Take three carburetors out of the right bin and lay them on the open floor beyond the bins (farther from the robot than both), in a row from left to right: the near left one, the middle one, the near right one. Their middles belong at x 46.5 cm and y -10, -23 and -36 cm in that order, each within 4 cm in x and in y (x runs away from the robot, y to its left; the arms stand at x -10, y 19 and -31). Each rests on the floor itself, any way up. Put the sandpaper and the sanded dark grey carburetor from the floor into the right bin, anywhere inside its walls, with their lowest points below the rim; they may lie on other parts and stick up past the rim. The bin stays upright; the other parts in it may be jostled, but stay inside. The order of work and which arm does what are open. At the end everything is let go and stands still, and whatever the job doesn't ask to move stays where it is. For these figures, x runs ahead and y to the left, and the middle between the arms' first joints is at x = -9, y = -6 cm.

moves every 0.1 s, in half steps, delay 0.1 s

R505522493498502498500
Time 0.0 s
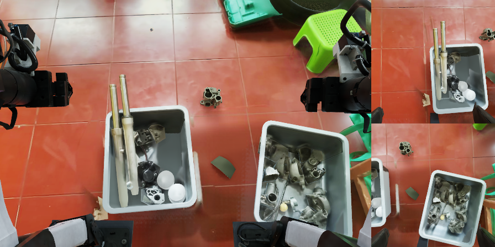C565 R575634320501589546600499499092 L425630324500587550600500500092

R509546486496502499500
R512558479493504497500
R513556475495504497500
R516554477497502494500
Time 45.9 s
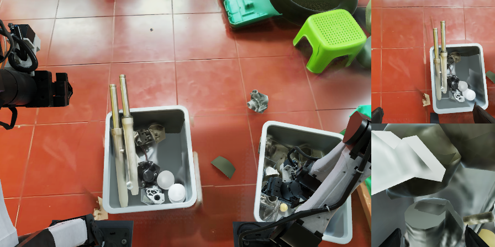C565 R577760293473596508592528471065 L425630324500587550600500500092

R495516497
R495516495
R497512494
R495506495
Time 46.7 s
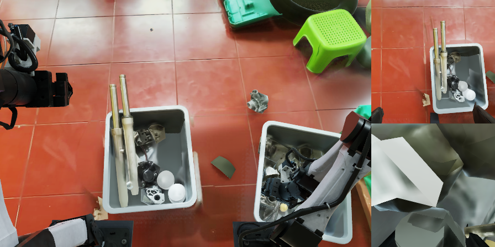C565 R577763293473596508592528471065 L425630324500587550600500500092

R497500494
R497500496
R497498496
R497498496
R497498496
R497498496
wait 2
R500500500500500500460
R500500500500500500460
R502500500500500500460
R502500500500500500460
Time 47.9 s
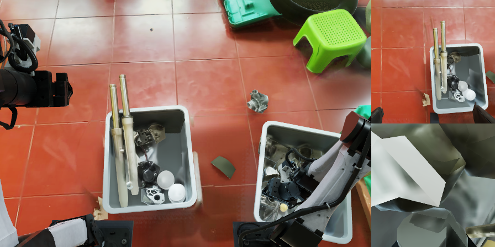C565 R577763293473596508591528471046 L425630324500587550600500500092

R502500500500500500460
R506466497
R509430496
R518388500
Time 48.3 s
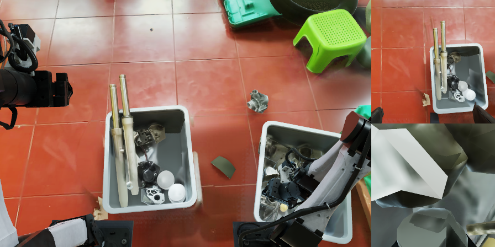C565 R575759291471596505591529470046 L425630324500587550600500500092

R529366515509498494490
R530360519511498492490
R526360517511498492490
R511366524511502492490
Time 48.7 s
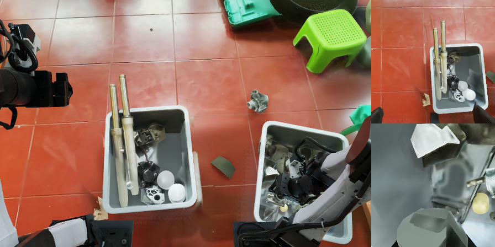C565 R576738291470595504591529471046 L425630324500587550600500500092

R503374536511506492490
R496406564511514492490
R486434586511520492490
R475460592509528494490
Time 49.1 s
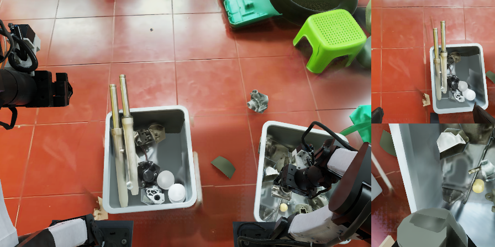C565 R574720296474596506592527470047 L425630324500587550600500500092

R464472588506532497490
R463478591506536499490
R464480599506536499490
R464484597504536499490
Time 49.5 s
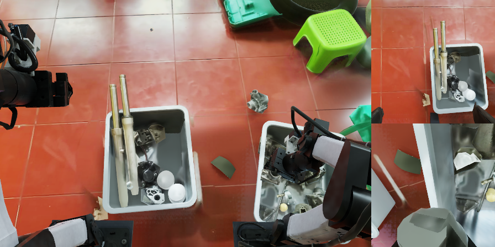C565 R567718305475597509589526462047 L425630324500587550600500500092

R461486591504536499490
R463486593504536499490
R463486595504536499490
R464486597506536499490
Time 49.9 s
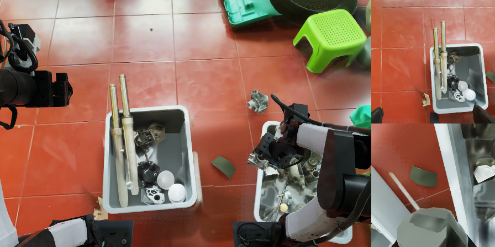C565 R559718316477597511583526450047 L425630324500587550600500500092

R462486597506534499490
R462484597506534499490
R462484599508534498490
R463482601510534500490
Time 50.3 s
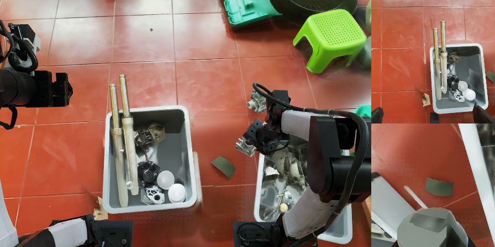C565 R551719328479597513576525440047 L425630324500587550600500500092

R460482599510534500490
R460486599508532500490
R458490600508530500490
R460498599510528500490
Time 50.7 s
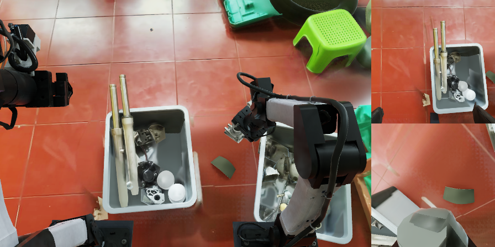C565 R542720342480597517566526429047 L425630324500587550600500500092

R461504595510526498490
R463514591510524498490
R463520591510522500490
R464526588510520500490
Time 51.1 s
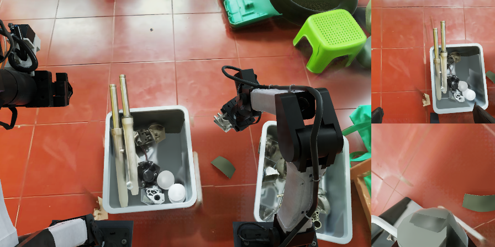C565 R536725351482597518559526424047 L425630324500587550600500500092

R466528588510518500490
R466528586512518500490
R466528586512516500490
R464528587512516500490
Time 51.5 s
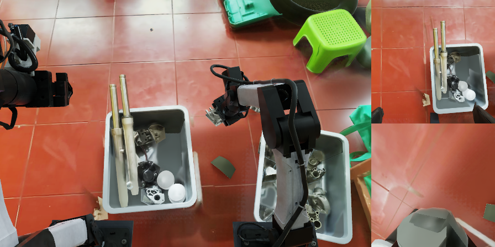C565 R529735362483597520553526419047 L425630324500587550600500500092

R464530587512516500490
R464530587512516500490
R464528587512514500490
R464528587510514500490
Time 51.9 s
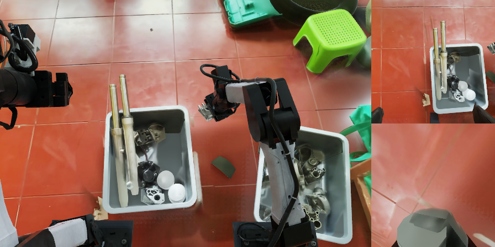C565 R523744371484596522548527417047 L425630324500587550600500500092

R465528582510514498490
R465528582510514498490
R466526578510514498490
R476510564510512500490
